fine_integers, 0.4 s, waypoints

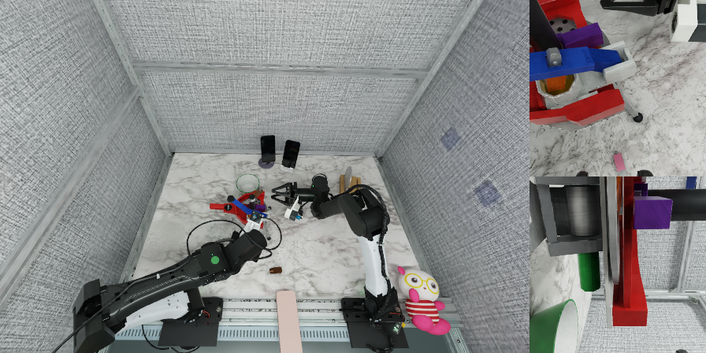R 401 22 123, 1 100 0, -2 0 100, 44. L 198 101 173, 69 -29 -67, -41 -91 -4, 27. Camera -100 82 882, 62 -2 -79, 0 -100 2
40058,2249,12256,-24,22006,22105,4420,19835,10094,17251,26795,-6032,12100,2748

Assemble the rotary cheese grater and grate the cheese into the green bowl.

40112,2270,12347,-55,21979,22104,4460,16357,10348,7574,27495,-2022,13724,2788
